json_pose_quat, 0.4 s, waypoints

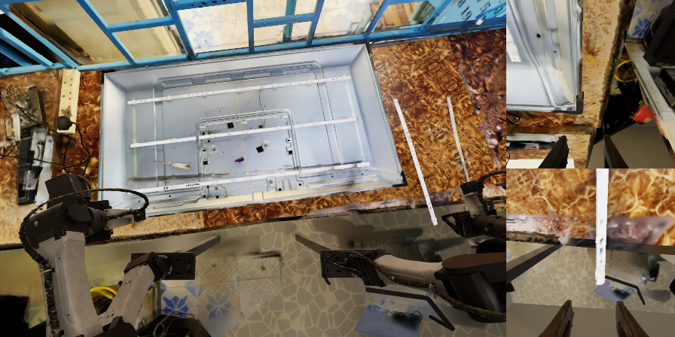R 140 -594 91, 19 8 -98, 15 -99 -5, 40. L 143 425 165, -6 28 -96, -99 -16 1, 32. Camera 150 -4 866, 20 2 -98, -2 -100 -2
{"right": {"position": [0.140, -0.594, 0.091], "rotation": [0.032, -0.992, -0.072, -0.098], "gripper": 0.040}, "left": {"position": [0.143, 0.425, 0.165], "rotation": [0.090, -0.753, 0.641, 0.115], "gripper": 0.032}}

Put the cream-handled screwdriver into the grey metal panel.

{"right": {"position": [0.138, -0.597, 0.106], "rotation": [0.013, -0.992, -0.077, -0.103]}, "left": {"position": [0.144, 0.425, 0.165], "rotation": [0.091, -0.755, 0.640, 0.115]}}
